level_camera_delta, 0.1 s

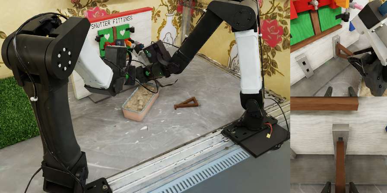R -32 474 862, -54 50 67, 78 -1 63, 23. L -79 399 749, 6 34 94, 100 -1 -6, 20. Camera 545, 0 56 83, 100 0 0

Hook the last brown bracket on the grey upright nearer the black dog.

R515488481500500500501 L500500500500500500499
